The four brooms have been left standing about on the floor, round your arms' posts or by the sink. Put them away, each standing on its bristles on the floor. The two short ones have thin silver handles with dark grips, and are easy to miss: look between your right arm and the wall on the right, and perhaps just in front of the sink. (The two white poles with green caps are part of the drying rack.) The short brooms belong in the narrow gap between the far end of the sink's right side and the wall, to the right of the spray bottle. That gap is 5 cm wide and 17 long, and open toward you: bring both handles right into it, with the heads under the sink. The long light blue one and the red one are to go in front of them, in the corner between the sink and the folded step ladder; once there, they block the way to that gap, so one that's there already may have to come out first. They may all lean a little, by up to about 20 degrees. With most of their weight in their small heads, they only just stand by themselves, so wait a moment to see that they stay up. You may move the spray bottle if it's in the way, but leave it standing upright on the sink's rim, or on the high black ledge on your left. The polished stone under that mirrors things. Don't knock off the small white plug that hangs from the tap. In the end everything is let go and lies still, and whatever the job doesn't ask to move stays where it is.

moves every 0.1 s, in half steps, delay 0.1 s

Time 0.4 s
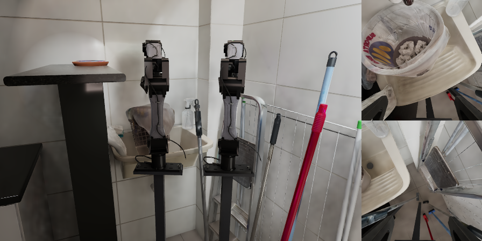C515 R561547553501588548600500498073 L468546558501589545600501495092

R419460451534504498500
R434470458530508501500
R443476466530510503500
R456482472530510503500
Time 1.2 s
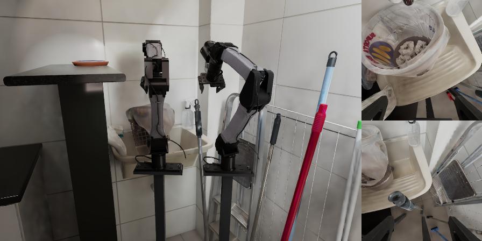C515 R535542538494574567599498512073 L468546558501589545600501495092

R476492486536512508500
R478498490538512509500
R478502494541512513500
R479516499545512512500
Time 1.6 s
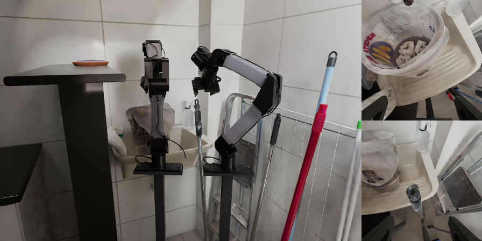C515 R527546533489566575598496518073 L468546558501589545600501495092

R479524501549512514500
R487532509551516513500
R494532517550518515500
R500528522548522516500
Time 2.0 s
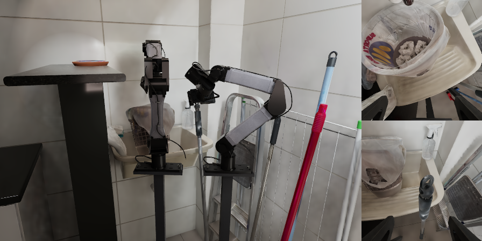C515 R522556531487552585598492520073 L468546558501589545600501495092

R503522521545520517500
R503506517537518515500
R507494514531514515500
R506476512523512513500
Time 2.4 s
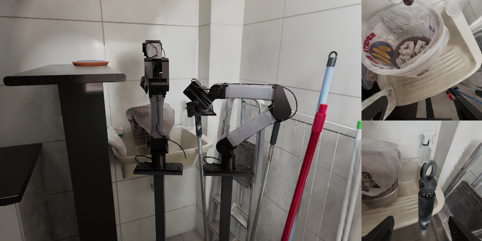C515 R521565532490537592599492514073 L468546558501589545600501495092

R507476508518508509500
R506478505514506504500
R507484503510506502500
R508486502509504500500
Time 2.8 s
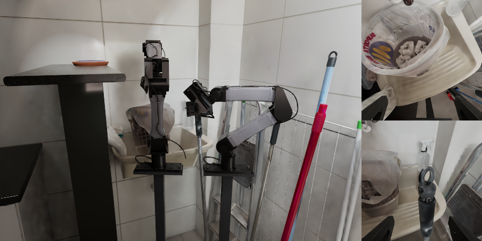C515 R521564533491531594599496511073 L468546558501589545600501495092

R509488500507504499500
R508490502504504500500
R508494502
R504498500
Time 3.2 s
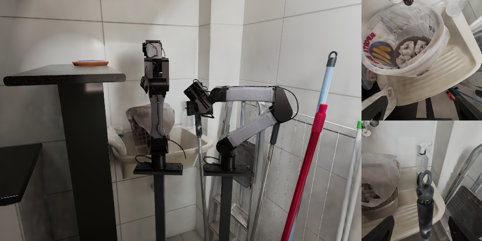C515 R521562534492529595599496510073 L468546558501589545600501495092

hold
hold
hold
hold
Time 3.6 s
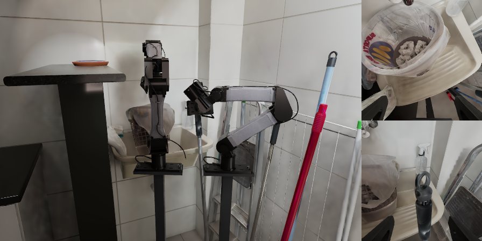C515 R522562534493528596600496509073 L468546558501589545600501495092

R501504503
R502506505501500498500
R500514513503500499500
R499520521505500498500
R495524529507500499500
R487522532508496502500
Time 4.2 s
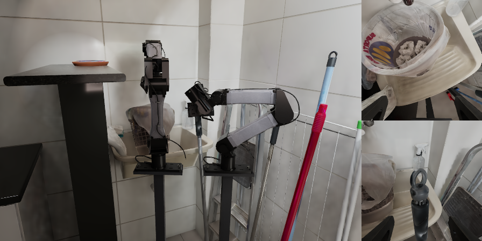C515 R524564535496526596600493506073 L468546558501589545600501495092

R482520533509494504500
R480518537511492505500
R478516538513492506500
R476512537514492509500
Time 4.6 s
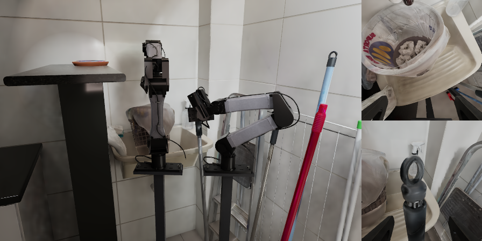C515 R525571540500523597599490502073 L468546558501589545600501495092

R475508535514490509500
R475506535512490508500
R476500526512490508500
R475494519510488507500
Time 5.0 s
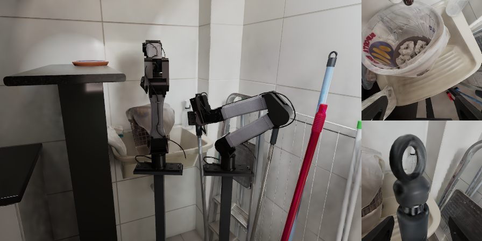C515 R525575545501519598599490501073 L468546558501589545600501495092

R476488513507488508493
R482488509506490507493
R483492508504492506500
R484496506503492504500
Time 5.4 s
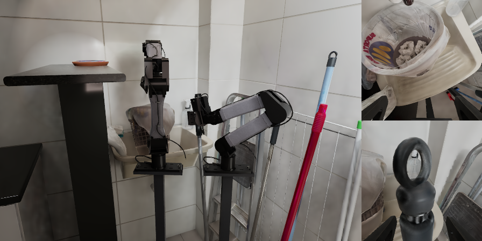C515 R524574547500516599600491502066 L468546558501589545600501495092

R487498505503492504500
R487498505503492504500
R489498504501494503493
R492498503501494503493
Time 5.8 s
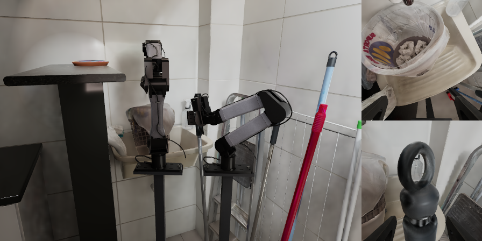C515 R523574547498515599600492503065 L468546558501589545600501495092

R496500500499496502490
R498500499500498500493
R501500498500500500460
R501500498500500500460
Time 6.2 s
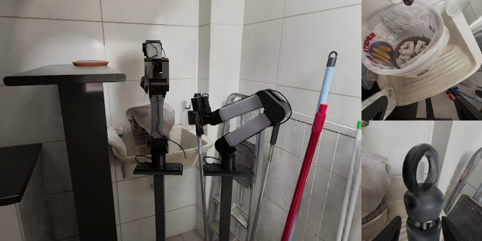C515 R522574547496515599600493505045 L468546558501589545600501495092

R501500498500500500464
R501502498500500500470
R500502500500500500470
R500504500500500500470
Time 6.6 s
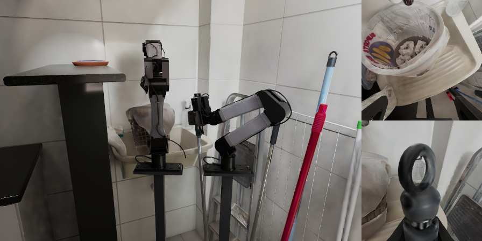C515 R522574547496515599600492505031 L468546558501589545600501495092

R503502495
R506500492
R516500481500500500490
R524498474501502503490
R530494465
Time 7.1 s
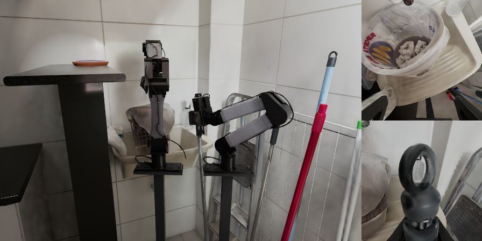C515 R523573546495515599600492506031 L468546558501589545600501495092

R535488463501504503490
R530470474501506503490
R524452487501508503490
R517438497501510503490
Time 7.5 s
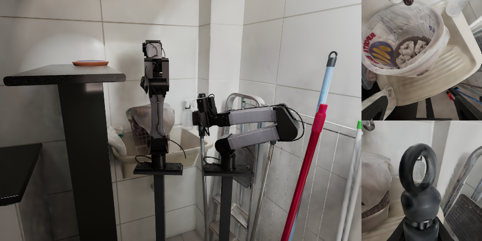C515 R526572541492514599599494509031 L468546558501589545600501495092

R514424498503508504490
R512426499505508503490
R512432499505508503490
R511442501507508503490
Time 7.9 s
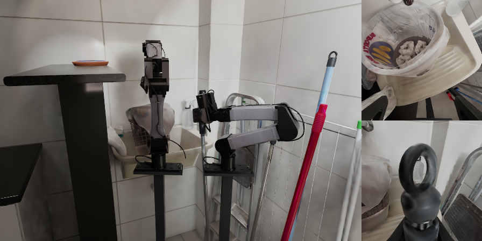C515 R526569540493516598599493508031 L468546558501589545600501495092

R511448501506508505490
R513450502506508505490
R511450501506508505490
R511448501508508506490
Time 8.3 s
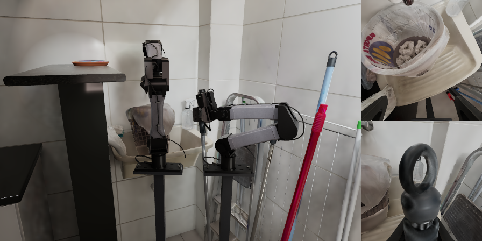C515 R526569540493517598599492508031 L468546558501589545600501495092

R511448501508508506490
R511452501508506506490
R508462502506504505490
R504476500505502504490
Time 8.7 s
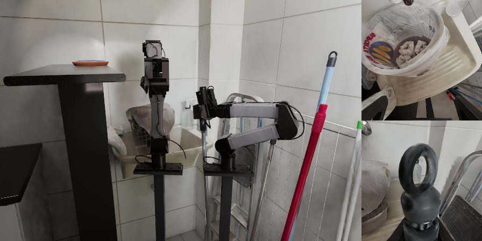C515 R527564540495515599600493506031 L468546558501589545600501495092

R502490501
hold
hold
hold
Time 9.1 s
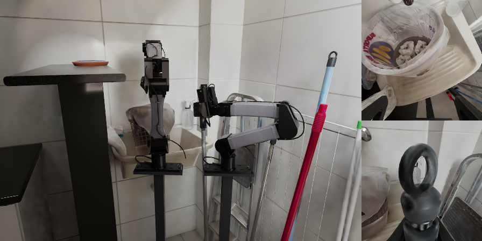C515 R528562541496513599600495505031 L468546558501589545600501495092

hold
hold
hold
hold
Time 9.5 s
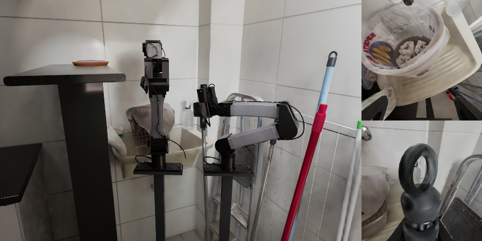C515 R528562540496513599600494505031 L468546558501589545600501495092

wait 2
R496502498
R498504499
hold
R501502503
R501504503501502503490
R506502507
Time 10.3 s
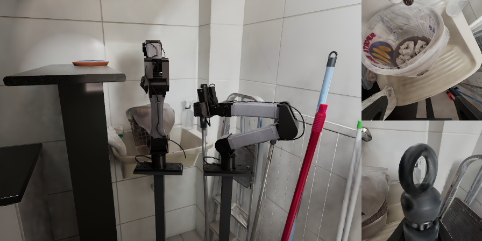C515 R528561540496513599600494505031 L468546558501589545600501495092

R511502510502504501490
R519500516504506502490
R520500518504506502490
R526498524504506500490
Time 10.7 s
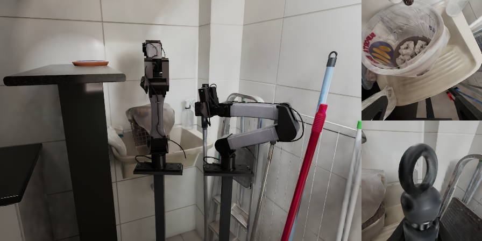C515 R531561542500512599600496501031 L468546558501589545600501495092

R527496526506506501490
R533494529506506501490
R534492531508506502490
R539488534508506502490
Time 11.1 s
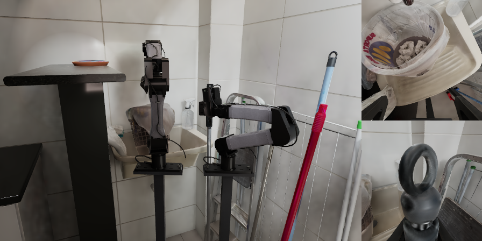C515 R539561546509511599600497491031 L468546558501589545600501495092

R543488536510504502490
R542486542510504502490
R539486549510502502490
R529484556509498500490
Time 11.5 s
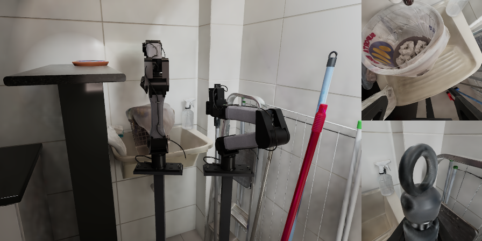C515 R551562551522510597598497478031 L468546558501589545600501495092

R526480561511498501490
R520476560512496503490
R517468561514496504490
R513460561515498505490
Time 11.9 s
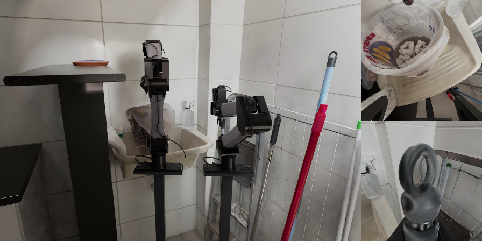C515 R558566560528515595596495472031 L468546558501589545600501495092

R512450563517498506490
R509436560522498506490
R509428555526500506490
R504424548528500507490
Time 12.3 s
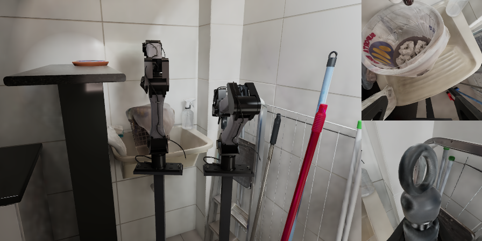C515 R562571567531521593595494470031 L468546558501589545600501495092

R503422546528500507490
R503424537526498506490
R502432529524498505490
R499442521522498506490
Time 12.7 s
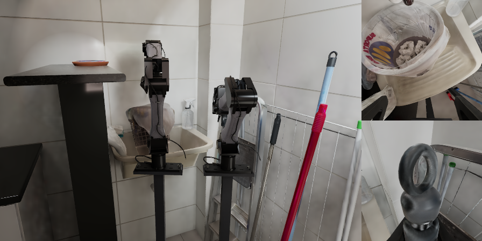C515 R563568572532518593595495468031 L468546558501589545600501495092

R497452516518498504490
R496458514514498504490
R496462514512496503490
R496462514512496503490
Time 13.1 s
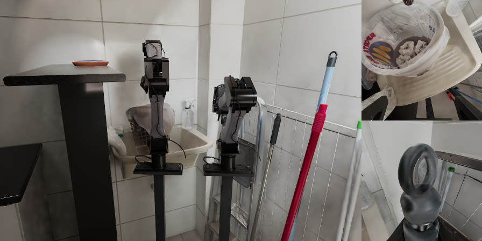C515 R563566573532515594595497468031 L468546558501589545600501495092

R497464512512496503490
R497470507512498503490
R498476504510498502490
R499484502508500502490
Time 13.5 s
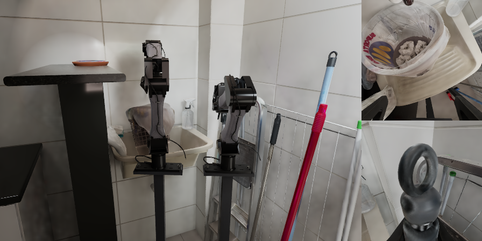C515 R563563574531513594595498469031 L468546558501589545600501495092

R500488500
R500492500
R500494500
R500496500
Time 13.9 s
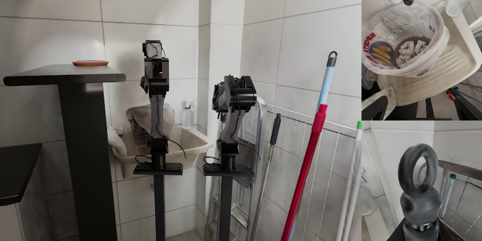C515 R562562574531512595595499469031 L468546558501589545600501495092

hold
hold
hold
hold
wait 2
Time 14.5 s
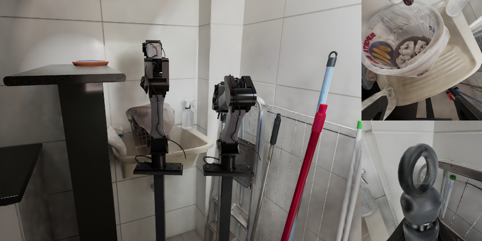C515 R562562574531511595595499469031 L468546558501589545600501495092

hold
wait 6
L509502509504500500500
L520504518506500501500
L546508544515500501500
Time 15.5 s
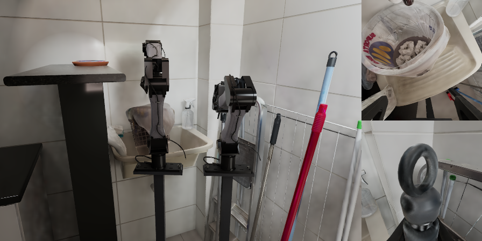C515 R562561575531510595595500469031 L469546559502589545600501495092

L569508564526498501500
L584510584536496499500
L588502595545490499500
L584494602552486498500
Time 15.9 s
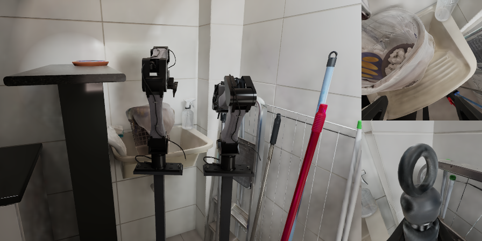C515 R562561575531510595595500469031 L481552566504587549599502489092

L582488607555484497500
L577490609555484497500
L573492612553484496500
L569504610550484497500
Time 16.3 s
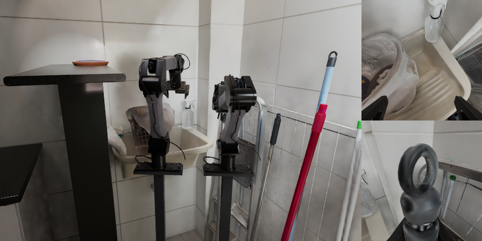C515 R562561575531510595595500469031 L496556579503576565599504490092

L565510606548484496500
L555512599547484494500
L548510596547484494500
L538512589545486493500
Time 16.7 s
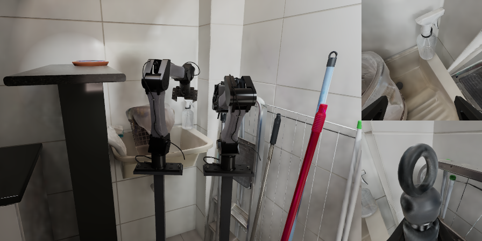C515 R562561575531510595595500469031 L507563592500565576600507494092

L533516584544486492500
L528518577544488492500
L523520573541488493500
L518520568541490493500
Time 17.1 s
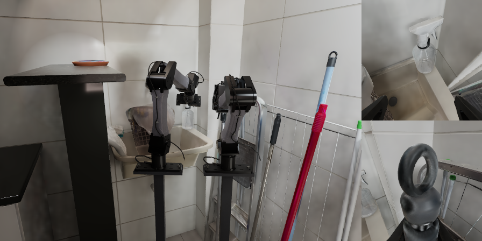C515 R562561575531510595595500469031 L511572602497553584600507499092

L516520565541490493500
L513522561540492495500
L510522558540492495500
L507522554539494496500
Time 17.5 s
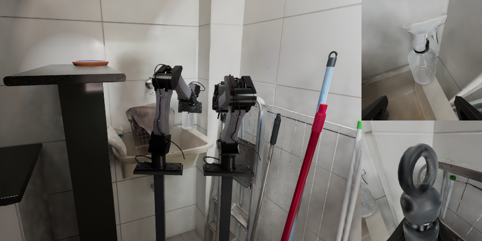C515 R562561575531510595595500469031 L513582610495543590600505503092

L502522552539492496500
L497522549541492497500
L493524548541492497500
L491524542539492496500
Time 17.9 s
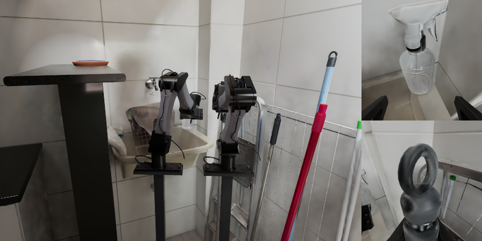C515 R562561575531510595595500469031 L516592617495531595600504505092

L486520540539492496500
L480506533535492497500
L482490529531492495500
L485470522527494495500
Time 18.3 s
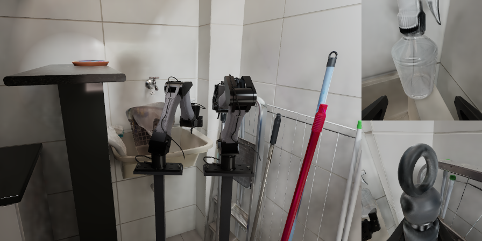C515 R562561575531510595595500469031 L515602621494522597600503506092

L490462517522494495500
L491464514517494497500
L491472514514494498500
L492478512512494499500
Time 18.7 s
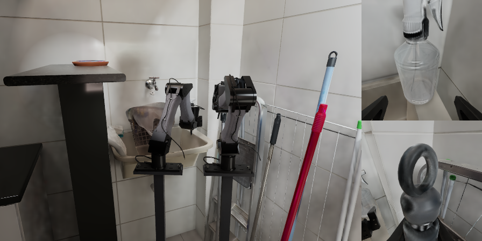C515 R562561575531510595595500469031 L515600622493516598600501507092

L492478512511496501500
L493484510509496500500
L493492506
L496498503
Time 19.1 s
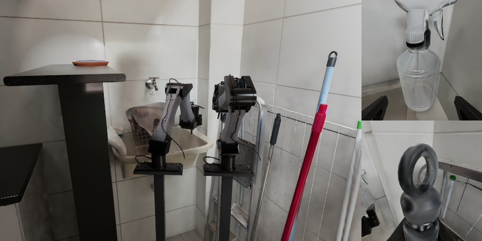C515 R562561575531510595595500469031 L514598624492512599600500508092

hold
hold
hold
L498504513
L495504524
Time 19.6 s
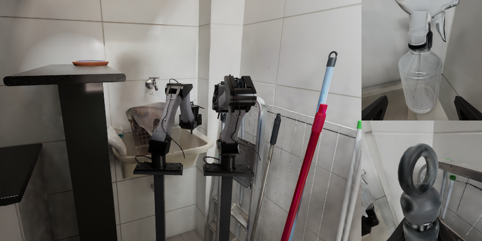C515 R563561575531510595595500469031 L514597624491511599600500509092

L493508548
L492514565499502502500
L495524571
L501534567491506505500
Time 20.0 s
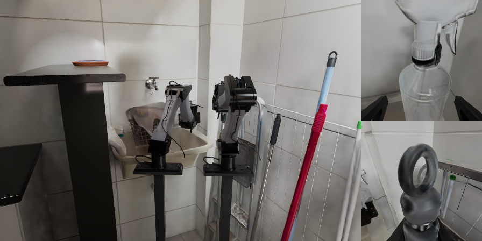C515 R563561575531510595595500469031 L511595633487506599599498513092

L508536553488508506500
L509536542487508505500
L510532525488510503500
L510530516488510503500
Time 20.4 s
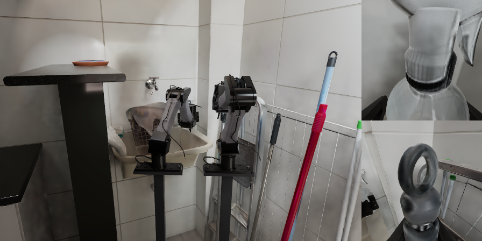C515 R563561575531510595595500469031 L510597642487505599599498513092

L513528506488508503500
L514526504489508504500
L513524502490508502500
L513524500490508502500
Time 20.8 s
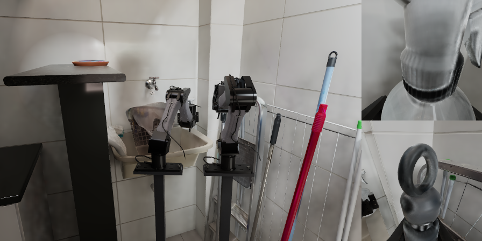C515 R563561575531510595595500469031 L510598643487506599599499513092

L513524500490508502500
L513522500490508502500
L511518501493506501460
L509514500495504502460
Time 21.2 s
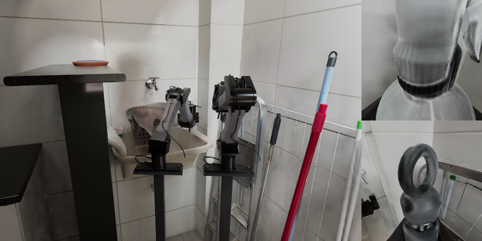C515 R563561575531510595595500469031 L510599643489508599599500511084

L504510500497502501460
L503510499497502501460
L503508499497502501460
L504494497
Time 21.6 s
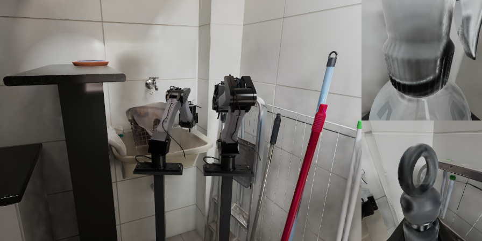C515 R563561575531510595595500469031 L511599643490509599599500510076

L505478494
L504464491
L506450487
L506450487
L503452488
L498452490
L498452490506498496490
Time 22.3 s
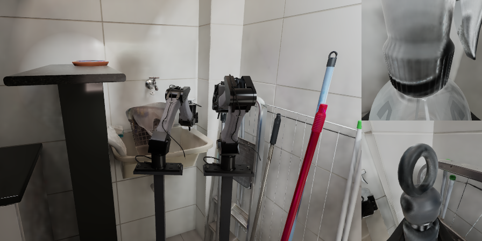C515 R563561575531510595595500469031 L511599643490512599600502509076

L498452490506498496490
L497454492506498496490
L500454496509498495490
L500456500512498494490
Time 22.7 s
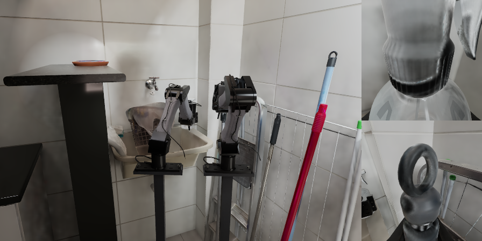C515 R563561575531510595595500469031 L511599642490516598600503509076

L502458501513500495490
L504462502513500495490
L504468502512500494490
L504472502511500496490
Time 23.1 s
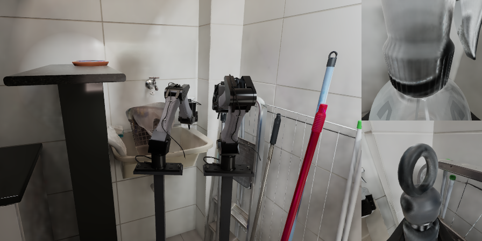C515 R563562575531510595595500469031 L510597642490515598600503509076

L504478502508500497490
L502484501506500496490
L502490501
L502496501
